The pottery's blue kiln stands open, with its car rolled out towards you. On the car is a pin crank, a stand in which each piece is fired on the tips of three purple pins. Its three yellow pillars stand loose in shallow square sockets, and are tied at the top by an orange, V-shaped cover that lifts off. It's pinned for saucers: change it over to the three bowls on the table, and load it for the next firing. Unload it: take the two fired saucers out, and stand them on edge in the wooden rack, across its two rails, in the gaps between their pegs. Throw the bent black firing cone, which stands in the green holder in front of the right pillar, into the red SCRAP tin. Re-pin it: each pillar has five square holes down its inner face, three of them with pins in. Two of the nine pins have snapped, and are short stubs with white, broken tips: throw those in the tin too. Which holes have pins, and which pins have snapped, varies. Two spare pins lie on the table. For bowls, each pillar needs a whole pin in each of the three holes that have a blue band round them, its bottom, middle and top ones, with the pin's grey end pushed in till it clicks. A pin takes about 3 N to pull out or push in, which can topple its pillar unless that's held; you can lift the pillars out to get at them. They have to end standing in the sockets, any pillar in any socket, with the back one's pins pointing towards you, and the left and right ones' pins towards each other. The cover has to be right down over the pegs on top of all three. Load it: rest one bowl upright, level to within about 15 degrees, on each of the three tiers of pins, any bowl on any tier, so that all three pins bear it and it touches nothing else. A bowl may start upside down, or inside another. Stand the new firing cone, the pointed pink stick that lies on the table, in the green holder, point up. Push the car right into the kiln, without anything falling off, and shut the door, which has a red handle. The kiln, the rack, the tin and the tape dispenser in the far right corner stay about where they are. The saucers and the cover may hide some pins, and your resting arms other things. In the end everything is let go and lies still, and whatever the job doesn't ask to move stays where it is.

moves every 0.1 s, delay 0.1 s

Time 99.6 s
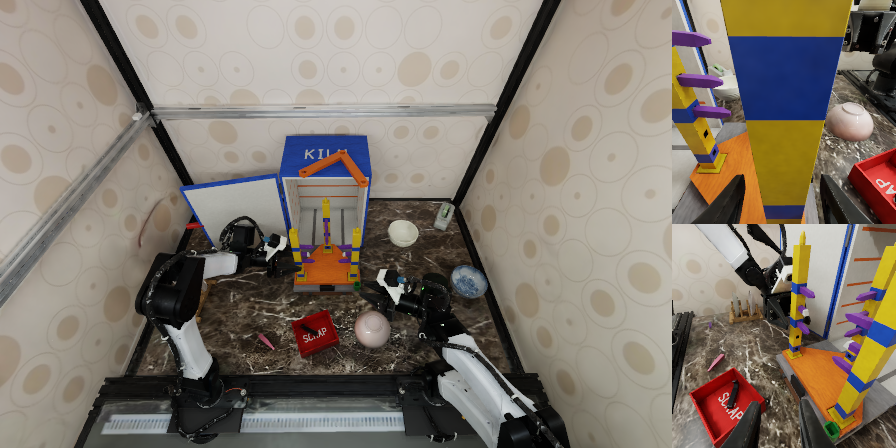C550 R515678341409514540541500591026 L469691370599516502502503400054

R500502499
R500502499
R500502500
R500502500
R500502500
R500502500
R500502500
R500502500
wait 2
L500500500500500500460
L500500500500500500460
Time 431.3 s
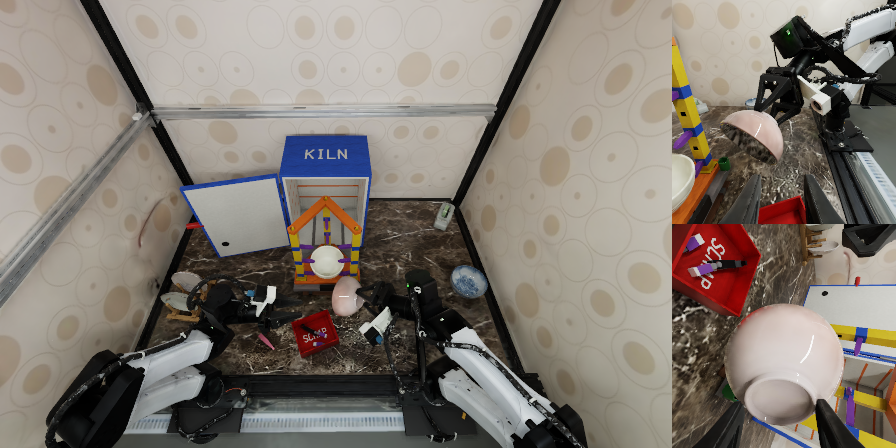C550 R514686339419545538463411526051 L474675324600499508508504400031

R481470499515481522490
R484470498514484520490
R487471498512487518490
R490474497511488517490
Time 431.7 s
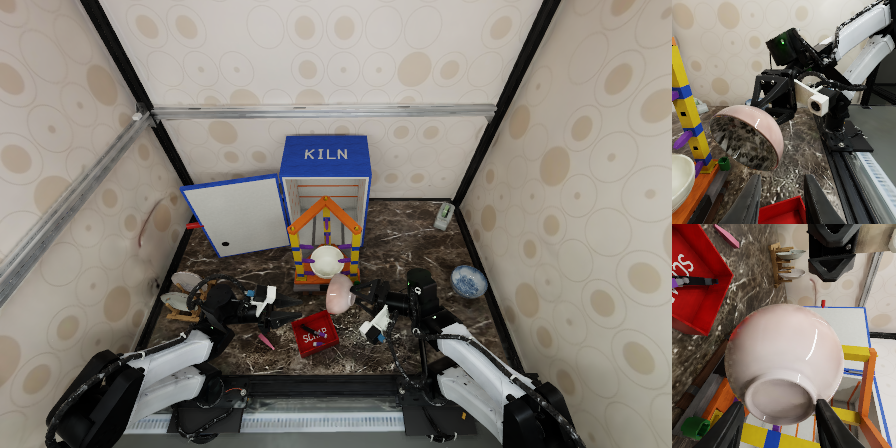C550 R509684339409529530475405515050 L474675324600499508508504400031

R491476497510490516490
R492478498509490515490
R493479497508491514490
R493478497509491514490
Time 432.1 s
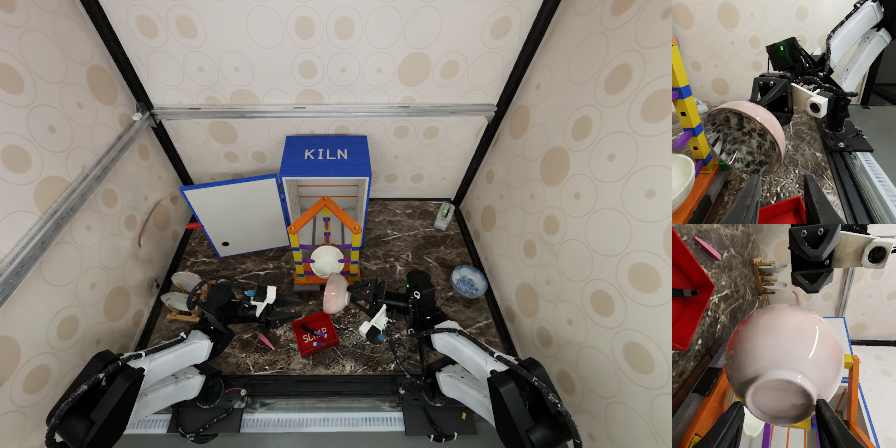C550 R506682339404517523485402511050 L474675324600499508508504400031

R494479497509491514490
R496480497508493511490
R498481496508495508490
R500481496507496506490
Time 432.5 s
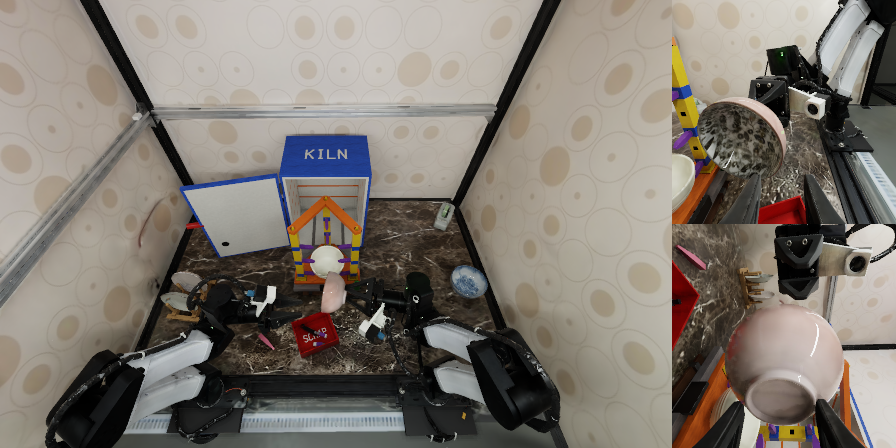C550 R504681339402506517496400507050 L474675324600499508508504400031

R501487497505497504490
R501492498503498502490
R501494498
R501495499
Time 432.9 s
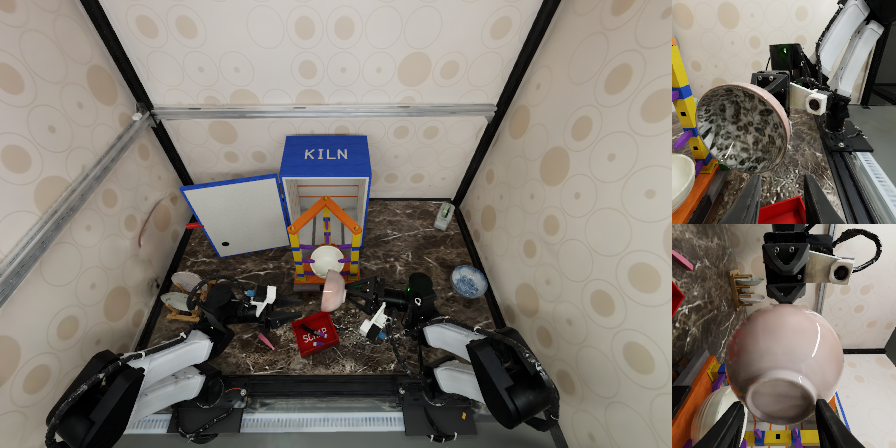C550 R504677339401502516499400503050 L474675324600499508508504400031

R501496499
R501496499
R501496499
R501495499
R502495499
R501496499
R501496499
R501496500
R501496500
R501496500
R501496500
R501496500
R501496500
R501496500
R501496500
R501496500
R501496501
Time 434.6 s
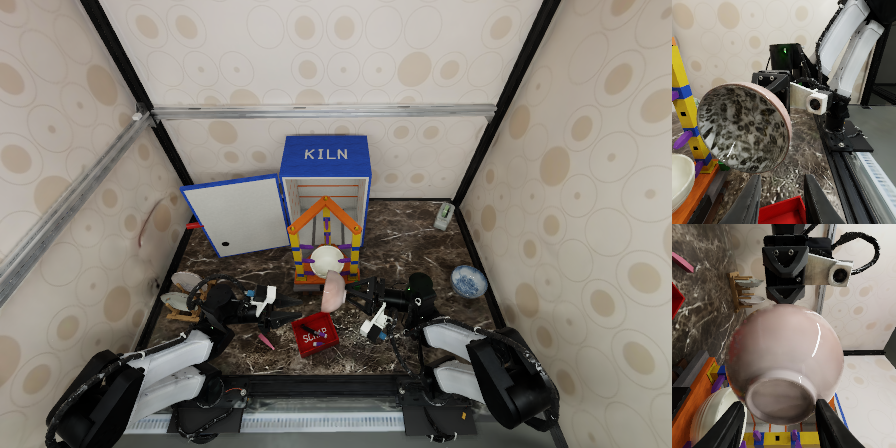C550 R503677338401502515499400503050 L474675324600499508508504400031

R501496501
R501497501
R501497501
R501497501 L511500499500501501500
R501497501 L522500499500502503500
R500497501 L529499501500502504500
R500497501 L530496507501499504500
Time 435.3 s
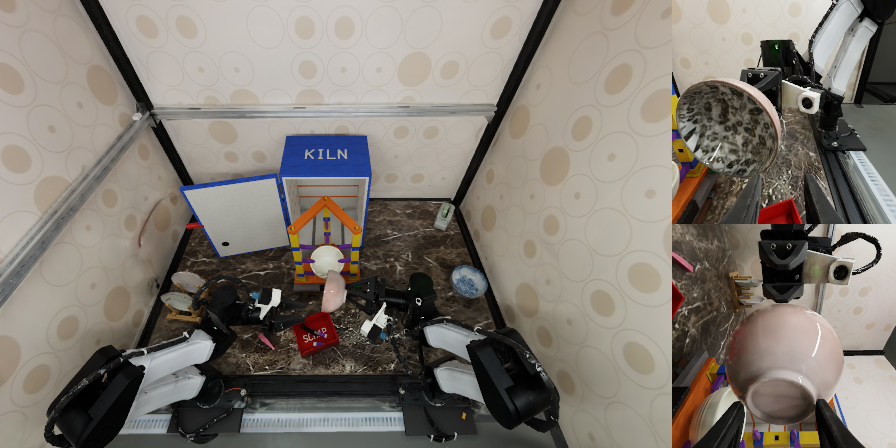C550 R504677338401501515499400503050 L478676321600501503503502400031

R500497500 L527496510502497503500
R500498500 L525498510502497502500
R500498501 L517498511501496501500
L515496511502496500500
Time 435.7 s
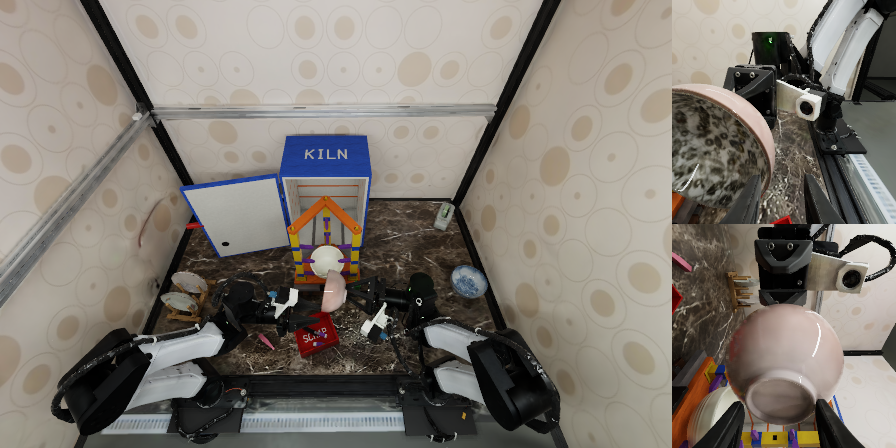C550 R504677338401501515499400502050 L486677321600505501501501400031

L513492510503497498500
L514491508504498498500
L511490508504498498500
L510489507504498497500
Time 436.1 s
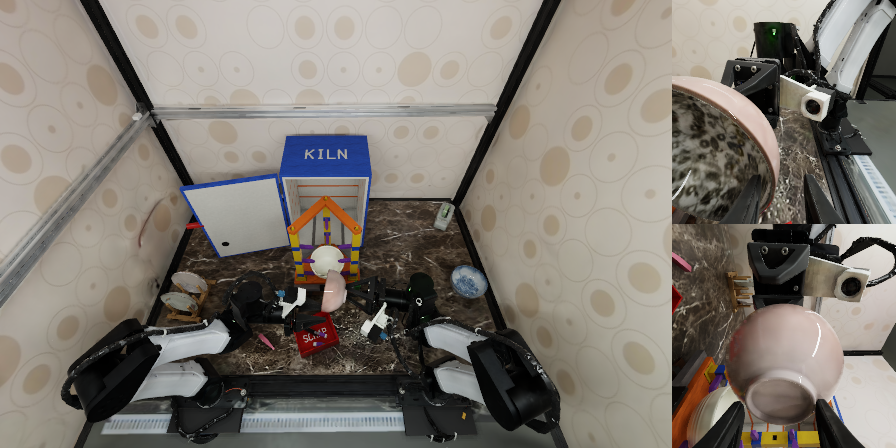C550 R504677338401501515499400502050 L489678322600507503503500400031

L511489508504498497500
L512491507503498497500
L513490507503498497500
L510489507503498497500
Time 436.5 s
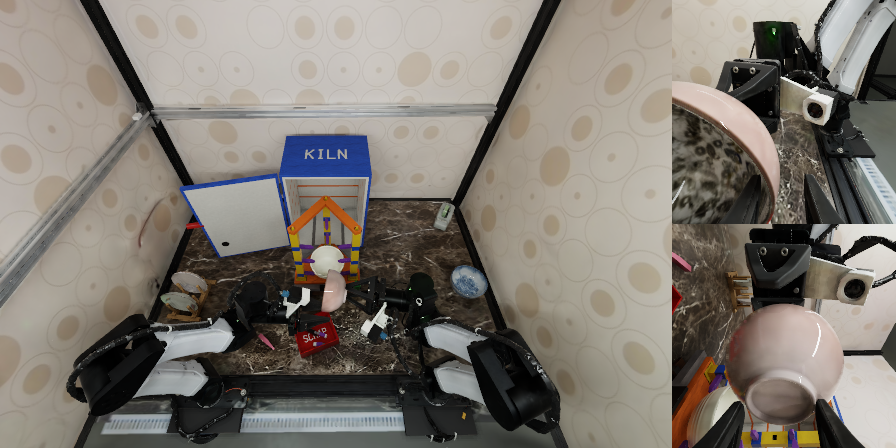C550 R504676338401501515499400502050 L492678322600507503503501400031

L508489507503498497500
L505489507503498497500
L504490506503499497500
L504490506503499497500
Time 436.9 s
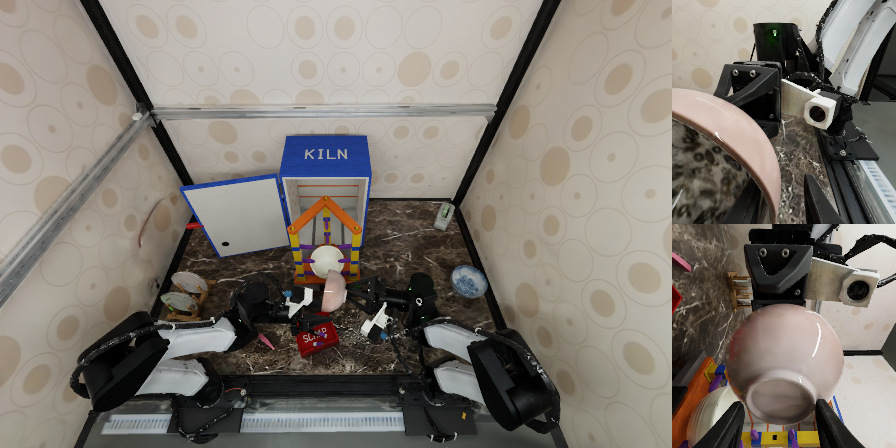C550 R504677338401501515499400502050 L493678322600507504504502400031

L504490506502499498500
L504491506502499498500
L504491505502499498500
L504492505502499498500
